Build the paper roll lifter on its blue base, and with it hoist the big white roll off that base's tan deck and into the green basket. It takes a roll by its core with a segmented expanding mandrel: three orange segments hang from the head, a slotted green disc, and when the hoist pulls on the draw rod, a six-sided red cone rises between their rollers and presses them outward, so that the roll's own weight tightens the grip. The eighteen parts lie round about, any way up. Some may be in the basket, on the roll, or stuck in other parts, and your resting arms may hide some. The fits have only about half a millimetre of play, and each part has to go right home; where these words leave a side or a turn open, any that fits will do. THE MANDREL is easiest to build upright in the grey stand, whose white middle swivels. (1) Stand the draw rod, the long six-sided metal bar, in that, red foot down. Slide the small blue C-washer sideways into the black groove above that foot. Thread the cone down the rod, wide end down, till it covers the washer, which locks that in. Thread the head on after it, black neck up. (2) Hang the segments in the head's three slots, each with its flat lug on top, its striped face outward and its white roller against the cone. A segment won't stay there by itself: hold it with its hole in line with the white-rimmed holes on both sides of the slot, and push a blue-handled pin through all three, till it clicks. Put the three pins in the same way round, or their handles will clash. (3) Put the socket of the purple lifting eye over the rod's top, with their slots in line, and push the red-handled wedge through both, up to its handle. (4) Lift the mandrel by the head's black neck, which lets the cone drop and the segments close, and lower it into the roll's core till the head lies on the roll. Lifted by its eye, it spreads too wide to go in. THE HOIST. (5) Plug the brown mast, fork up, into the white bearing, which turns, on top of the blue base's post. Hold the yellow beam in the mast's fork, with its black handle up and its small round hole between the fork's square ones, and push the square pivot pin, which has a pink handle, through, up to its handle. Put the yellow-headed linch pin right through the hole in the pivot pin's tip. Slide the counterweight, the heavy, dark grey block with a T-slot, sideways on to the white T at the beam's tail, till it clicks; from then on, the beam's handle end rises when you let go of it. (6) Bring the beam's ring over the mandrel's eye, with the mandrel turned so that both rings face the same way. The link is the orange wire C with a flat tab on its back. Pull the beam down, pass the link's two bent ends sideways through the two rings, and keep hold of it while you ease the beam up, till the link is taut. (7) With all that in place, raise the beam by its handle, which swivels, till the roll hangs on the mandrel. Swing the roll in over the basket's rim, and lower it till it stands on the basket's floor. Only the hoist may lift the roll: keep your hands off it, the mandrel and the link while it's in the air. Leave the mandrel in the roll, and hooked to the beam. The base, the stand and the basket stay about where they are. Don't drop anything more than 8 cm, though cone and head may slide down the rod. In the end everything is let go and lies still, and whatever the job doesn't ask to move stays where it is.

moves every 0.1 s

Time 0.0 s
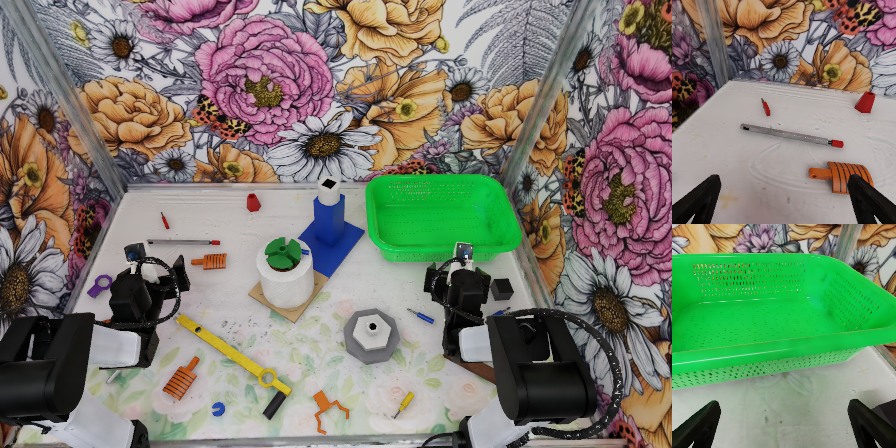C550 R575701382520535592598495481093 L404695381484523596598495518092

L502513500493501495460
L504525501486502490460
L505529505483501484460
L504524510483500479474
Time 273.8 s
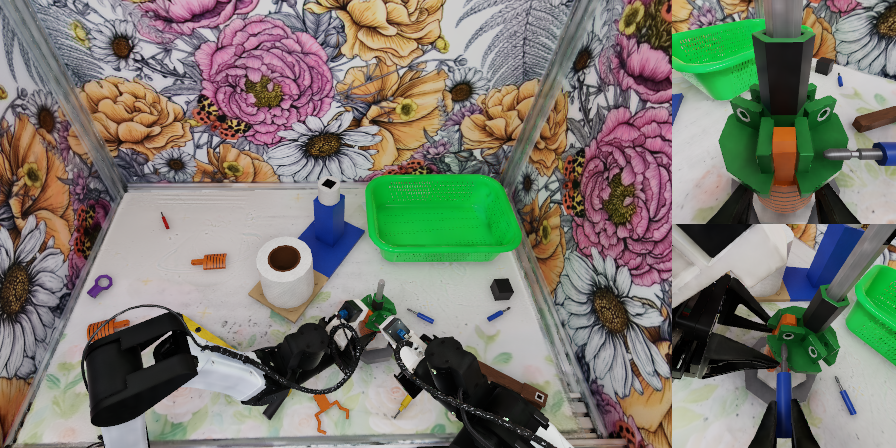C550 R533689331454551572573475564010 L522699343572531562565500424043

R501498502 L500504500
R501498502 L499506500
R501498501 L498506500
R500497501 L498506499
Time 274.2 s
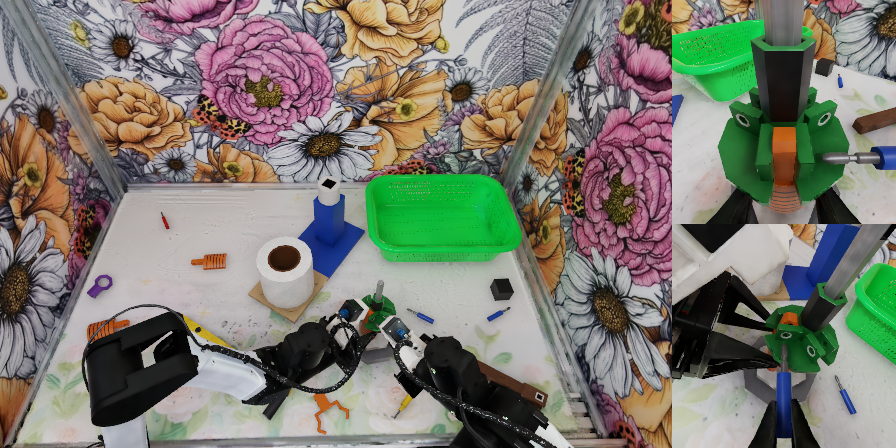C550 R533689331454552572573475564010 L522699343572531562565500424043

R500497501 L498506499
R500497501 L499505499
R501496501 L499504499
R500496501 L499502500
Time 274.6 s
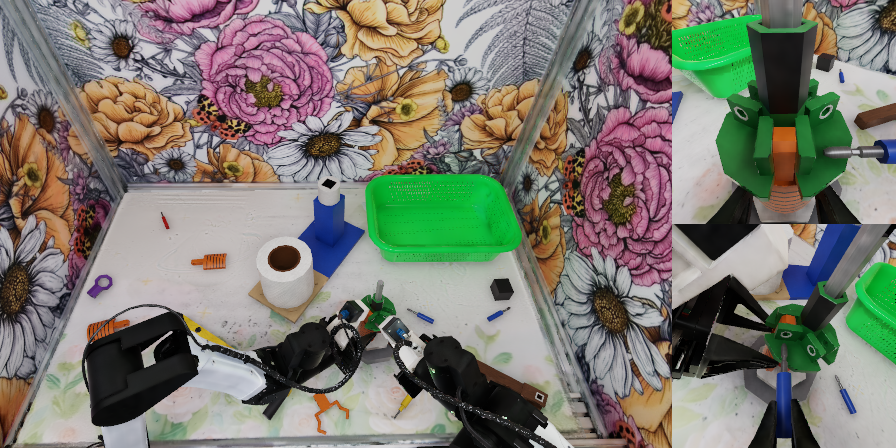C550 R533689331455552572573475564010 L522700343572533562565501424043

R500496501
R500497500
hold
hold
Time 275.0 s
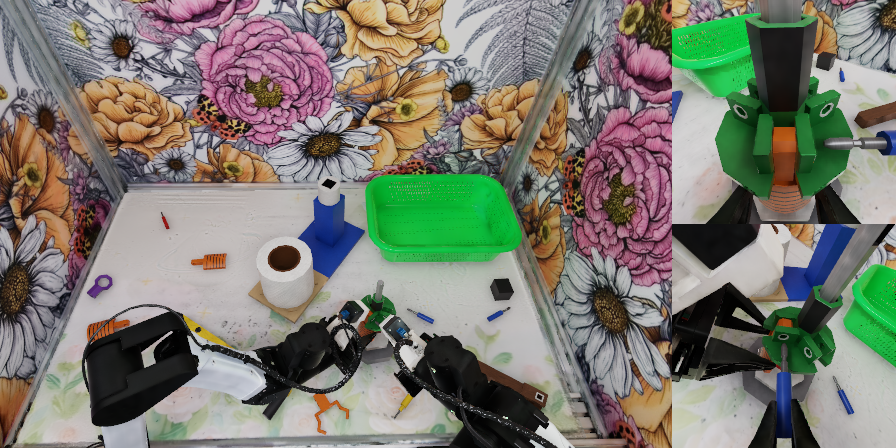C550 R533688331455551573573475563010 L522700343572533561565501424043

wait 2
R498499500500499501490 L501499498500499498490
R495498501499497502490 L501499497501498497490
R497499502499498501490 L501499497
R498500502 L500498499501499497490
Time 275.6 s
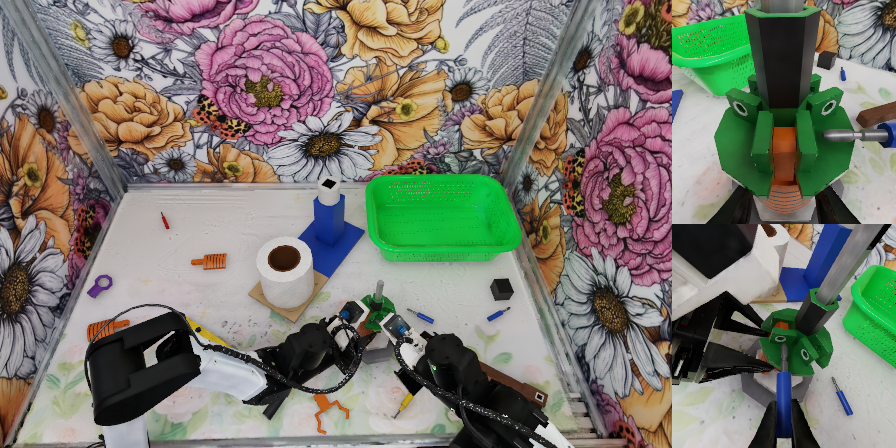C550 R533688332455551573574475563010 L522701344571533562565502424043

R497501500 L500497498
R496501499 L500496498
R496501498 L500498497
R496501498 L500500497
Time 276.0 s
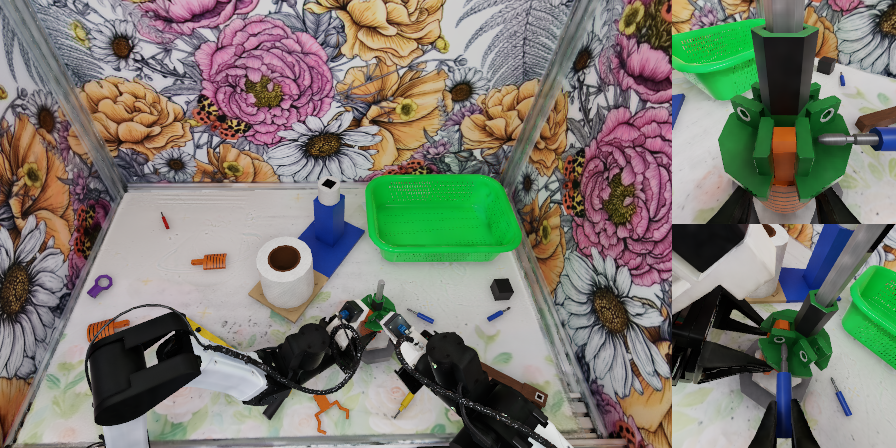C550 R533688332455551573573475563010 L522700344572531563565501424043

R496502498 L499502497
R497501499 L499502499
R498502499 L499503499
L500502499
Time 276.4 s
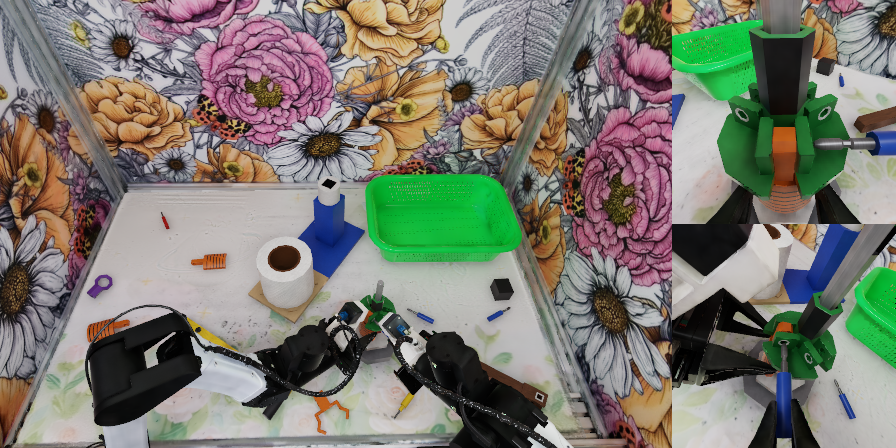C550 R533688332453551572573476564010 L522700343572530563566501424043

L500502499
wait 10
L500501500499499501490
L499502500
hold
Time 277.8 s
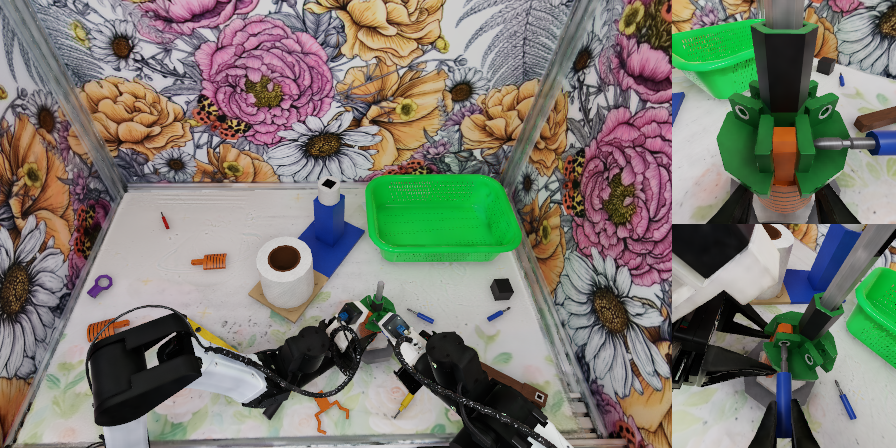C550 R532688332453551572572476565010 L522700343572530563566500425043

hold
hold
hold
hold
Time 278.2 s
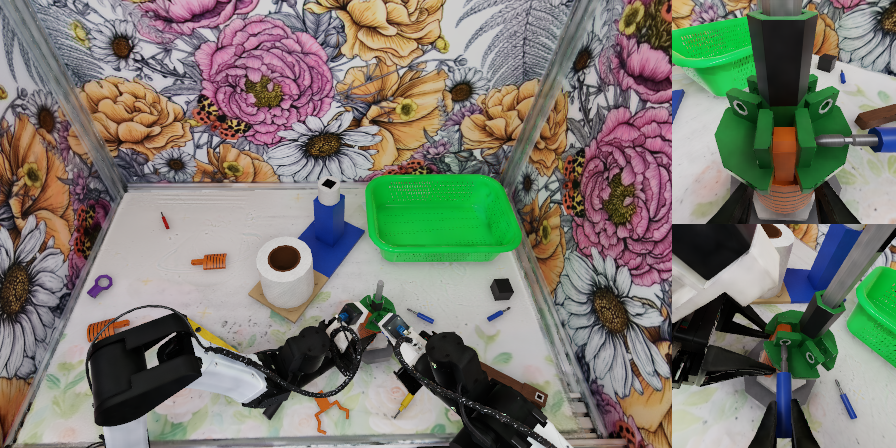C550 R532688332453552572572476565010 L521701343571532563566501425043

L501498501
L501497501
L501497501
L501497501
L501496501
L501496501
L501496501
L501497501
L501497501
L501497501
L501497501
L501497501
L501497501
L501497501
L501498500
L500498500
hold
hold
L500498500
L500498500
L500498500
L500498501
L500498501
L500498500
L500498500
L500498501
L500498500
L500498500
L500498500
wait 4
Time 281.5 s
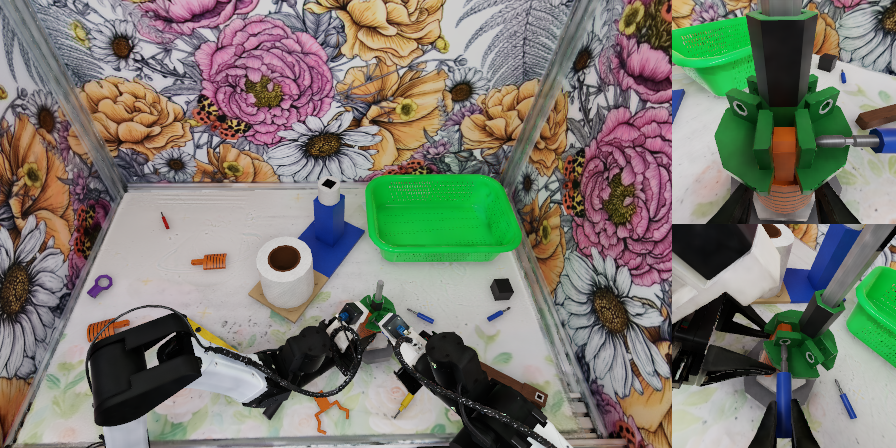C550 R532688332453552572572476565010 L522701343571532563566501425043

hold
hold
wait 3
R501503497499500499490
R502507494497499498490
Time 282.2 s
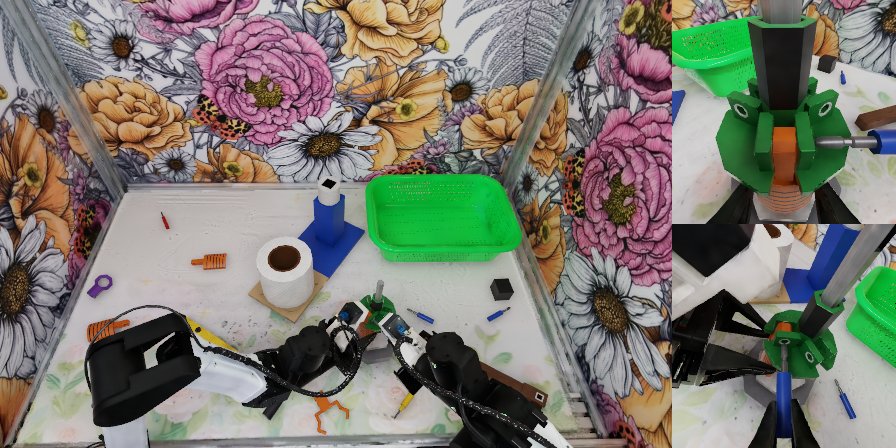C550 R533688332453551572573476564010 L522700343571531563566501425043

R505507493497499498490
R506508491496498497490
R506504492497499498490
R505501494498499499490
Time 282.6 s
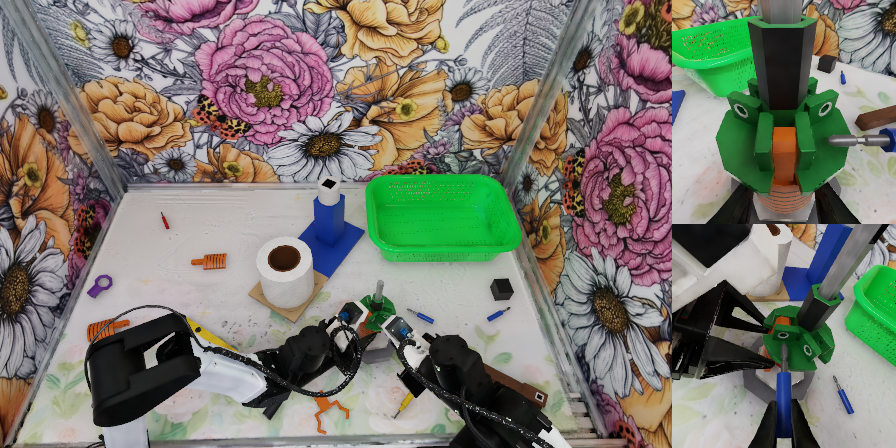C550 R534688331454551572573475564010 L522700343571531563566501425043

R503500495
R502500496
R500501496
R500501496
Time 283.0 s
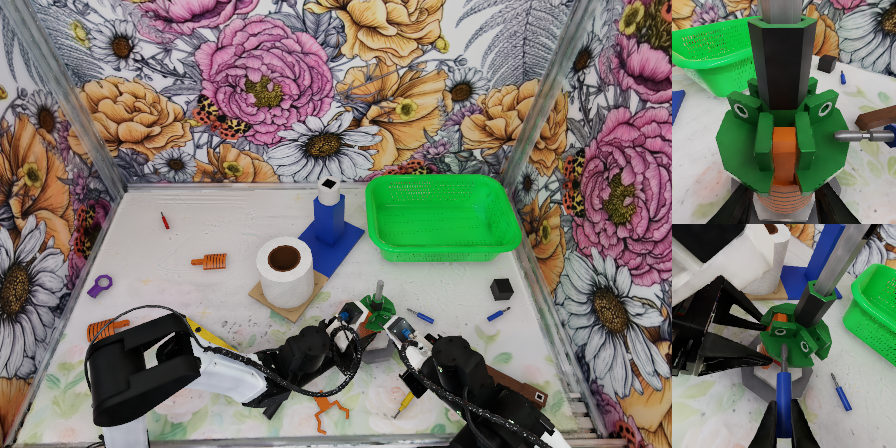C550 R535688330454551572573475564010 L522700343571531563566501425043

R498498498499498501490
R497496499500498501490
R495496500
R494496501
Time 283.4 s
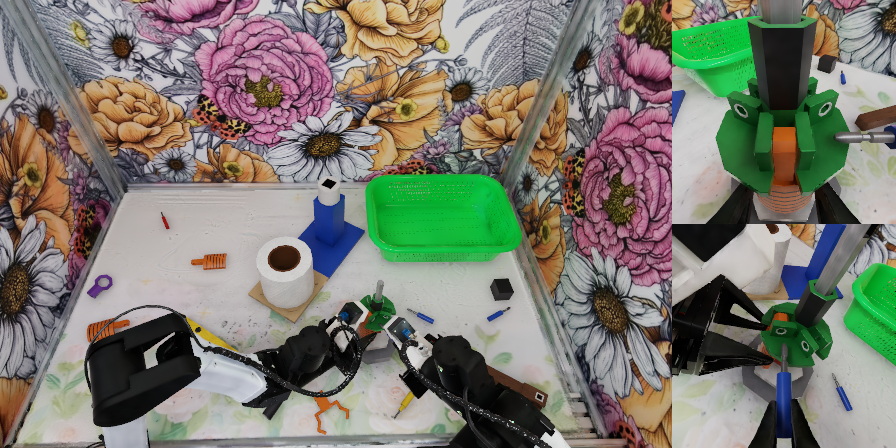C550 R535688330454552572573475564010 L522700343571531563566501425043

R494498502
R494500502499498500490
R495499503
R496498502
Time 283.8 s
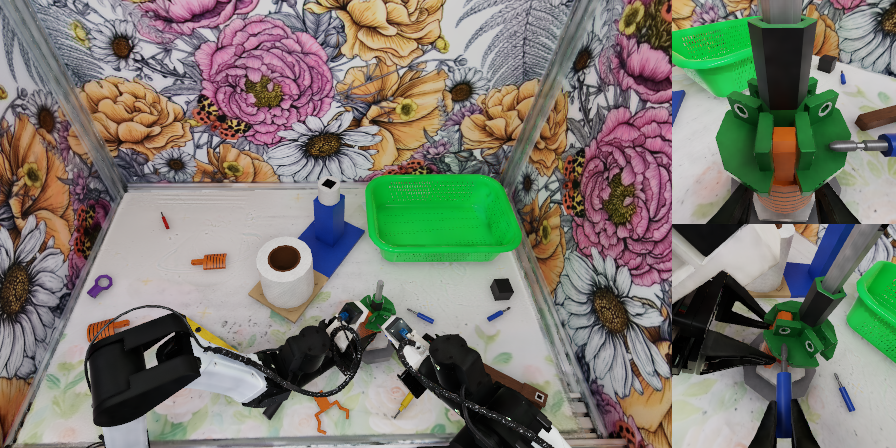C550 R534689330454553571572476565010 L522700343571531563566501425043

R496496501
R496495501
R496495501
R496495502
R497496502
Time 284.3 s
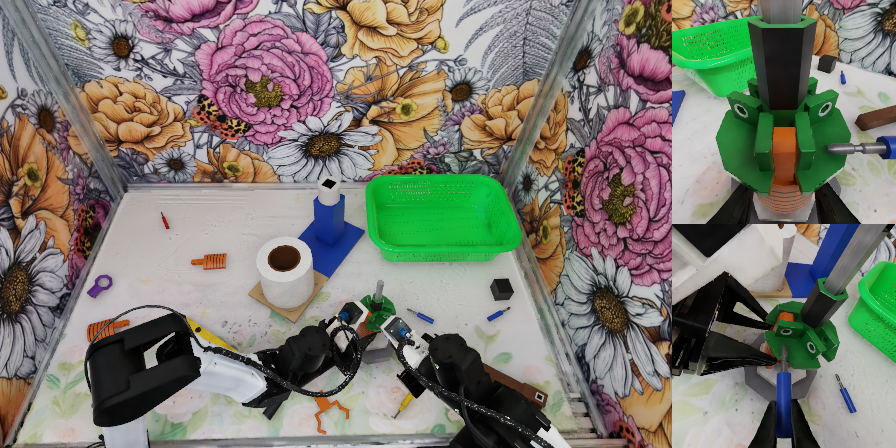C550 R534690331453553571571476566010 L522700343571531563566501425043

R498496501
R498496501
R499496500
R499496500
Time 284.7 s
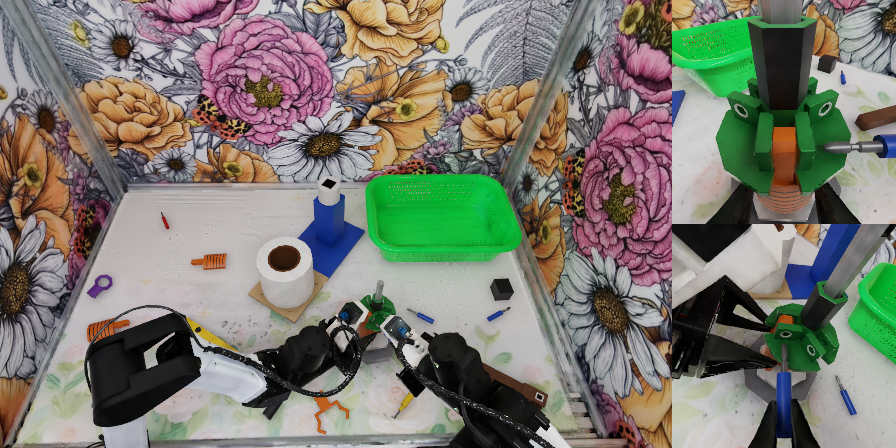C550 R533689331453553571571476566010 L522700343571531563566501425043

R500497500
R500498500
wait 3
R499499502
R498497503501500501490
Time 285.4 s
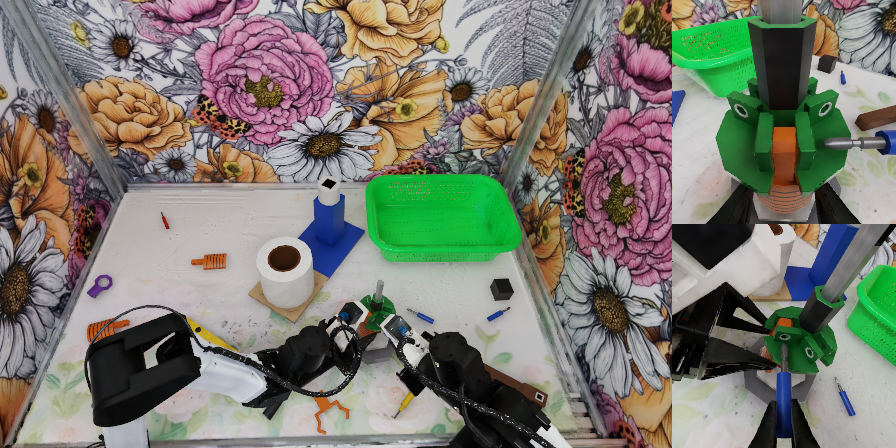C550 R533688331453552571572476566010 L522700343571531563566501425043

R497499503
R498501502501500500490
R499502501
R500503501
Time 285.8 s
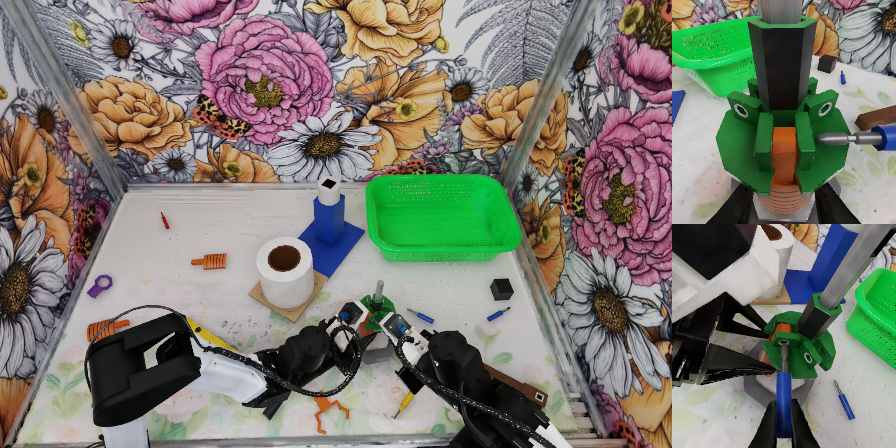C550 R533688332452551571572476565010 L522700343571531563566501425043

R500503500
R500503500
R500503500
R500503500
R500503500
R500503500
R501503500
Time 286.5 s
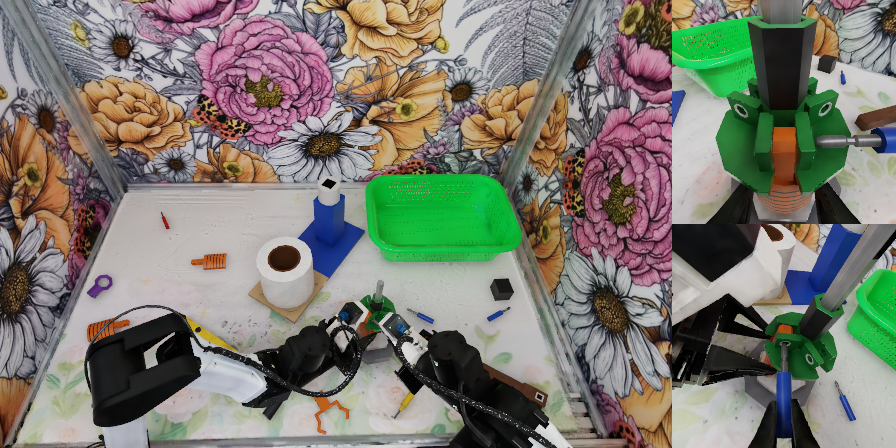C550 R532688332452551571571476566010 L522700343571531563566500425043

R501503501
R501503501
R501503500
R501503500
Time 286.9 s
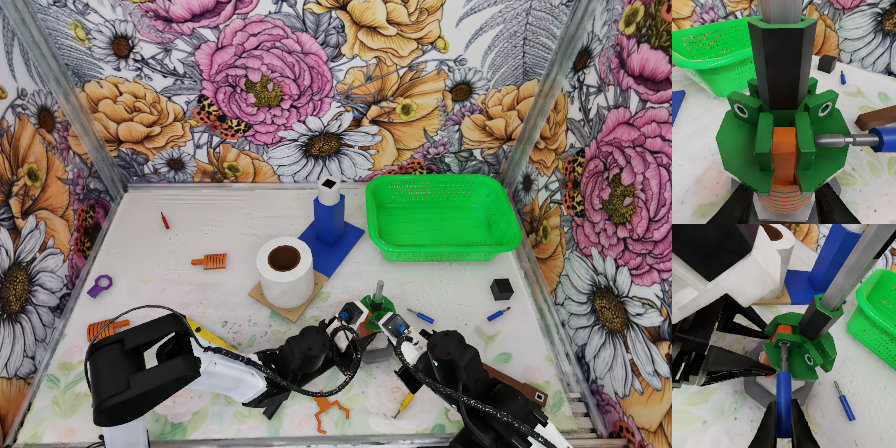C550 R532688332452551571572476565010 L522700343571531563566500425043

R501503500
R501502500
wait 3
R500499500
R500499501500500501490
hold
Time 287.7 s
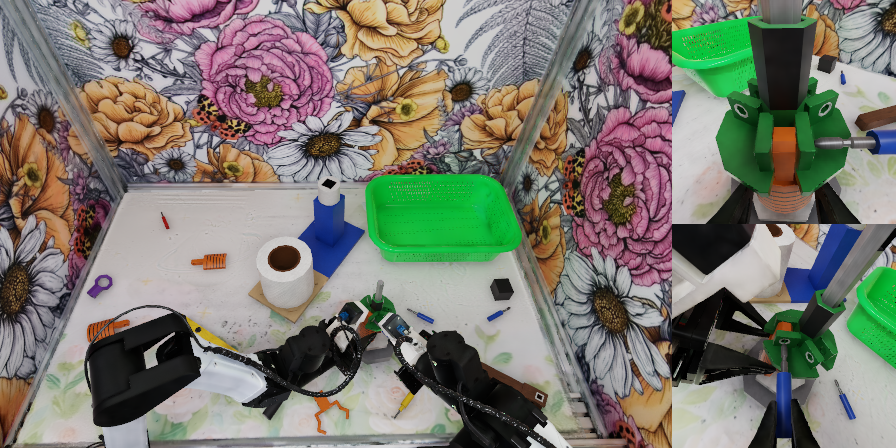C550 R533688332453552571572475565010 L522700343571531563566500425043

R499499501
R498499501
R498499501
R498500501
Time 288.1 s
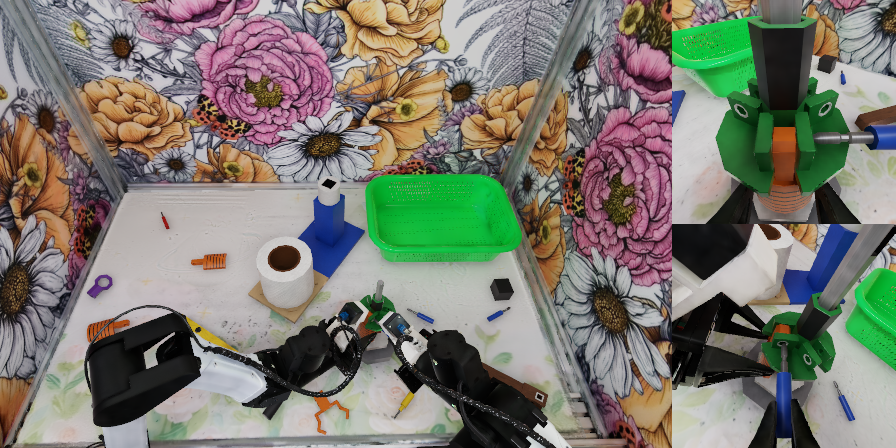C550 R533688332453551572572476565010 L522700343571531563566500425043

R497500501
R497500501
R498499502
R497499501
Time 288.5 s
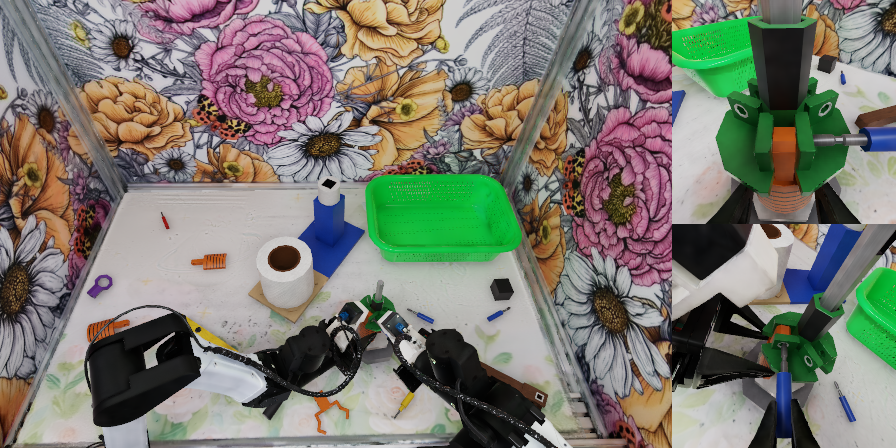C550 R532688333453552571572476565010 L522700343571531563566500425043

R497499502
R498499501
R498500501
hold
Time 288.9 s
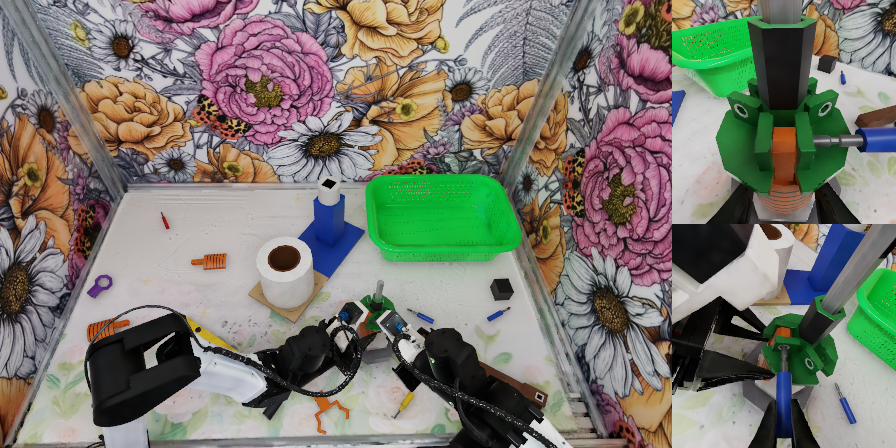C550 R532688333453552571572476565010 L522700343571531563566500425043

hold
hold
hold
hold
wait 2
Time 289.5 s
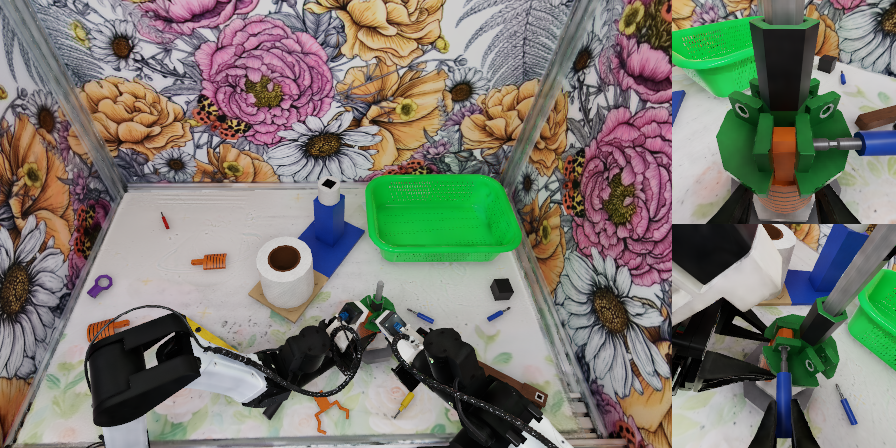C550 R531688333452552571571476566010 L522700343571531563566500425043

hold
R500500501
R499500502
R498500503
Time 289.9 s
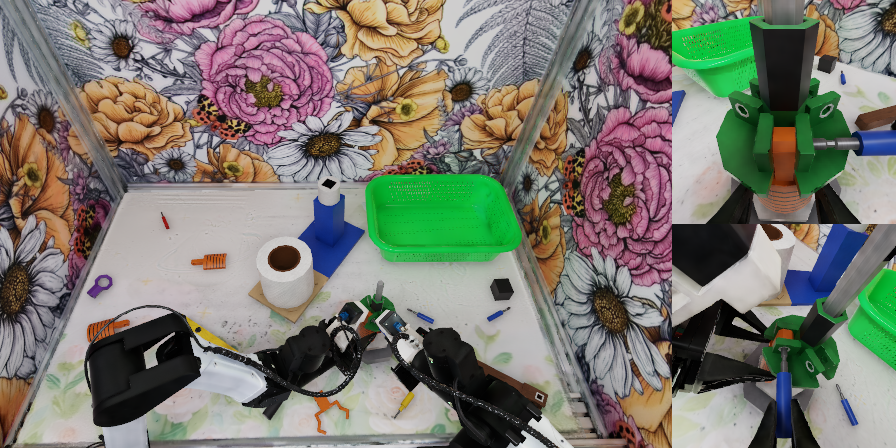C550 R531688333452552571572476565010 L522700343571531563566500425043

R498500503
R498500503
R499499503
R500501501499500499490
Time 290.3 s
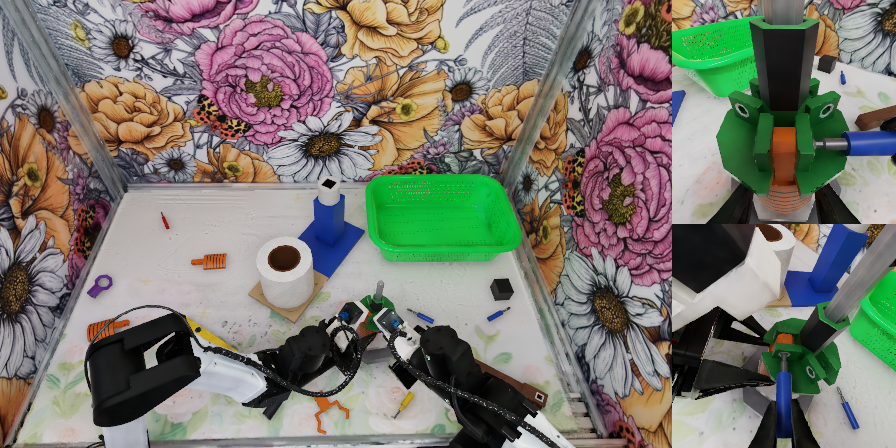C550 R530688334452552571572476565010 L522700343571531563566500425043

R501503500
R500503499
R500502498498499499490
R499501499499499500490
R499498499
R499497500500499501490
R499495501
R499495501501500501490
R499495502
R500496502
R501497502500501500490
R500499500
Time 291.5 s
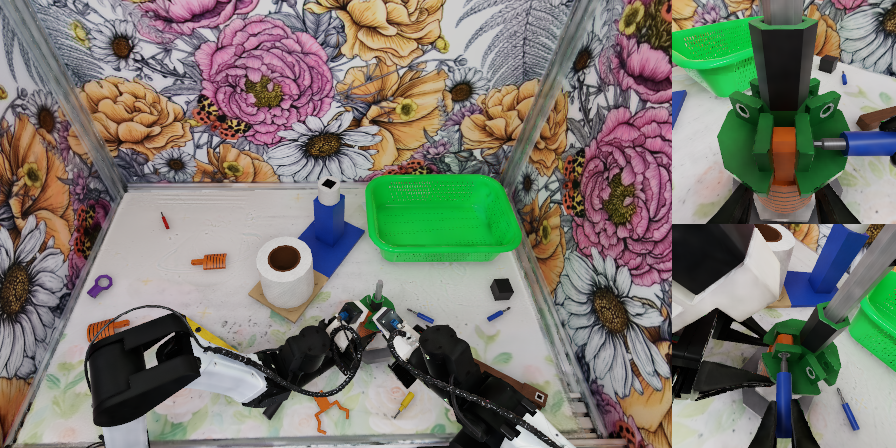C550 R530688334453551571572476565010 L521700343571531563567501425043

R501501500499500499490
R502503500
R502504499498500499490
R501501499
R500499500499500500490
hold
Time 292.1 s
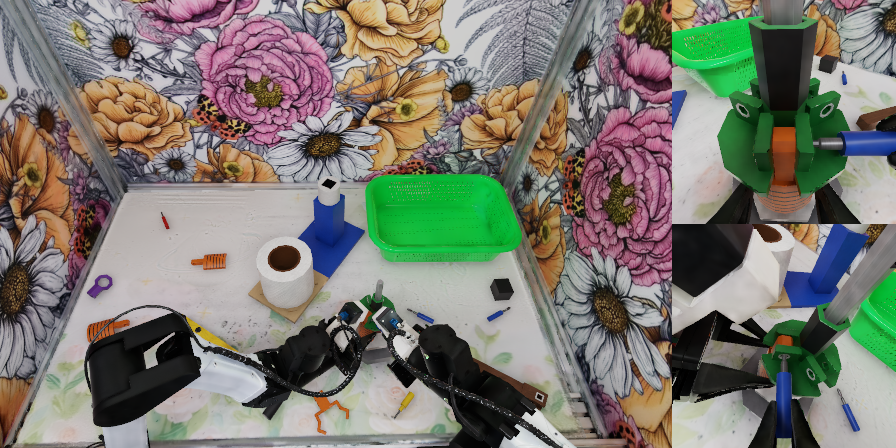C550 R530689335453551571572476565010 L521700343571531563567501425043

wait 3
R500499500
R499499501
R498499501
R497499502
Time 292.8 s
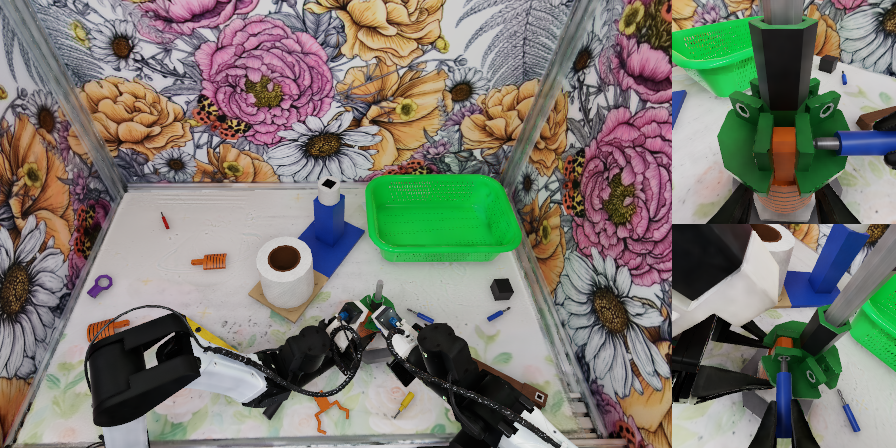C550 R530688335453552571572476565010 L521700343571531563567501425043

R497499502
R497499503
R498499502
hold
